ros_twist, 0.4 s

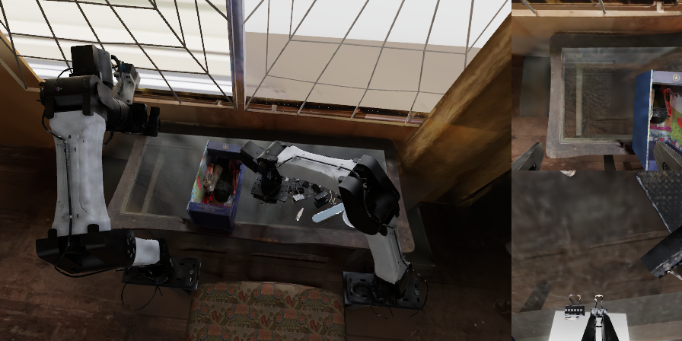R 235 20 26, -2 0 -100, -19 -98 0, 7. L 279 355 310, 48 1 -88, -1 -100 -2, 95. Camera -141 46 867, 50 3 -87, 8 -100 2

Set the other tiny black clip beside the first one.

right_twist: {linear: {x: -0.002, y: 0.002, z: 0.001}, angular: {x: 0.01, y: 0.01, z: 0.01}}
right_gripper: {position: 0.022}
left_twist: {linear: {x: 0.000, y: 0.000, z: 0.000}, angular: {x: 0.00, y: 0.00, z: 0.00}}
left_gripper: {position: 0.095}
